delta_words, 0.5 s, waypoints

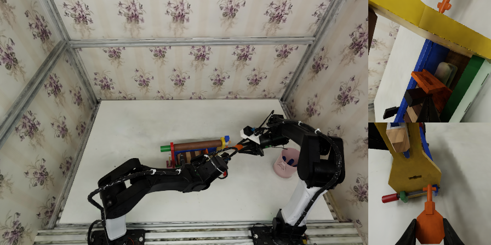R 257 772 496, -82 56 7, 10 1 100, 33. L 85 780 443, 12 57 81, 47 69 -55, 0. Camera 875, 0 77 64, 100 0 0

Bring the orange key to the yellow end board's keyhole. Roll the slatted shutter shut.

R left 34 up 2 near 32 ccw 8 tipleft 3 close 13 L left 10 down 3 ccw 1 tipleft 2
